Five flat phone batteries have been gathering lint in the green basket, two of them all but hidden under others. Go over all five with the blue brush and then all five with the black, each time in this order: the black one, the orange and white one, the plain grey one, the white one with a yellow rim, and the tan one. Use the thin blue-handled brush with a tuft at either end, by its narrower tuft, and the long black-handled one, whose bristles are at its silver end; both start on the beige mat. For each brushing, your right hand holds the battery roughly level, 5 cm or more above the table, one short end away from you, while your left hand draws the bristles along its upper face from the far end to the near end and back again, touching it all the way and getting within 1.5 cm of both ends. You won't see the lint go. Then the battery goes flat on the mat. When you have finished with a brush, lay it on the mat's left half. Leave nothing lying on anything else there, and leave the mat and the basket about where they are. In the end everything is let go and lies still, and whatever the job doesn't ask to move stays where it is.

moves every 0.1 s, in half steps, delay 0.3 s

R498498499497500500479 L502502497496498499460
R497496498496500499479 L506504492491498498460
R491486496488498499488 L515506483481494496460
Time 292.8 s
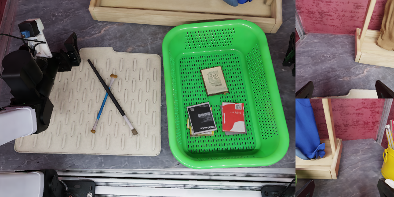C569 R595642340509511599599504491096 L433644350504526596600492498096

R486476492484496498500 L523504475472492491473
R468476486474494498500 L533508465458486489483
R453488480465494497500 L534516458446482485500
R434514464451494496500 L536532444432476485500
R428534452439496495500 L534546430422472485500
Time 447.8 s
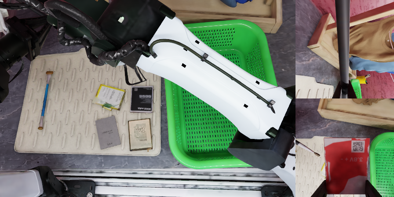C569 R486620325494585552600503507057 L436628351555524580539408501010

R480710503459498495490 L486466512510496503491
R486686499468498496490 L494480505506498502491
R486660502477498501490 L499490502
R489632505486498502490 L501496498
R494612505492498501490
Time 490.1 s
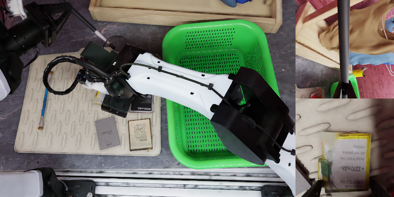C569 R472671312475597507531500595075 L450622355565520574540409490010

hold
R500486500
R500476500
R501446498500504500500
R501418496500506500500
R509416482502522501500
R519422467500536500500
R535444446500556497500
R537458433501570498500
R541478431501580498500
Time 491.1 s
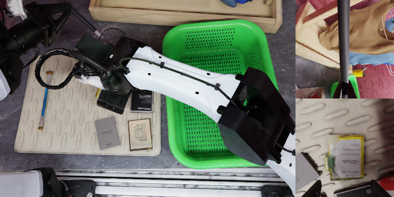C569 R471664312475597508533501594075 L450622355565520574540409490010

R536488437504588501500
R534492448508592503500
R534494450509596504500
R536492452511596505500
R536492452511594505500
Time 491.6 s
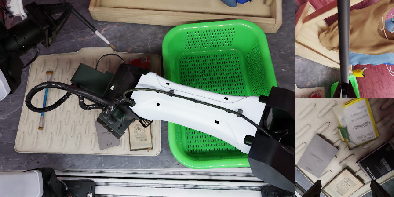C569 R479659295484598514567500574075 L450622355565520574540409490010

R535490459511586505500
R535490466510578503500
R534490480509560502500
R529488491510546500500
R526488502510532500500
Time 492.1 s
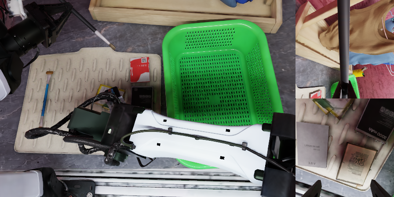C569 R483661282494598521594499534075 L450622355565520574540409490010

R520486507510520500500
R518486509508512499500
R516484509508508499500
R514484508508506499500
R514484508510504497500
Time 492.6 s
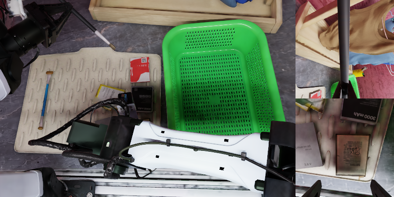C569 R485662279497597523599500513075 L450622355565520574540409490010

R512486507508504499500
R509490504507502498500
R506498502
hold
hold
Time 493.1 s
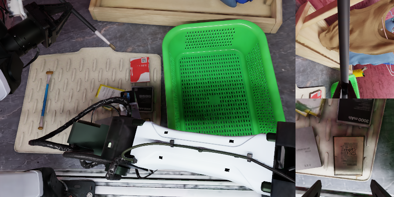C569 R487660280498597526600500510075 L450622355565520574540409490010

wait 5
R500514497
R498524496
R495542496
R490556497
R488560499
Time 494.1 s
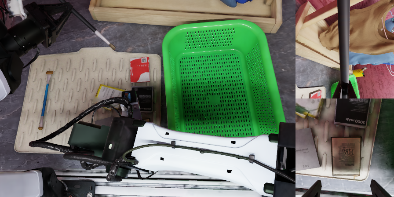C569 R488660280499596527600498509075 L450622355565520574540409490010

R490560500
R494552501
R496540502
R496532502
R497528500
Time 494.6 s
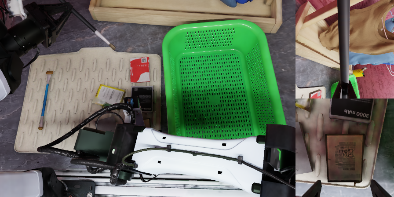C569 R488667279500596527599498510075 L450622355565520574540409490010

R497524500
R499522502
R499520502
R499520502
R500518500
